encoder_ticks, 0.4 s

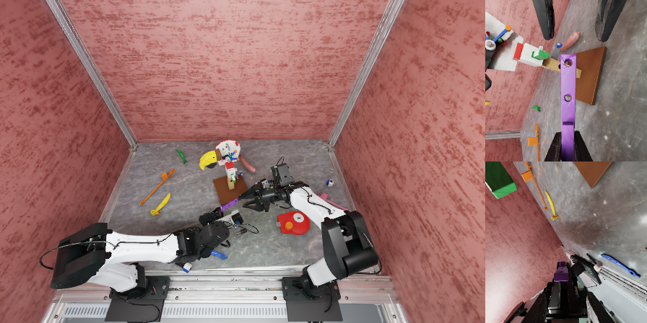R joints 18 87 53 -22 -59 65, 271 -65 169, 1 89 -45, -44 -40 -80, 34. L joints -69 84 38 7 -52 28, 240 30 144, 90 -18 -40, -44 -41 -80, 9. Camera -124 -60 889, 64 0 -77, 0 -100 0
2255,3037,2648,1800,1381,2789,34,1265,2999,2475,2122,1458,2365,9

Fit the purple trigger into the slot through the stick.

2255,3037,2648,1798,1380,2789,32,1263,2998,2472,2118,1460,2365,0
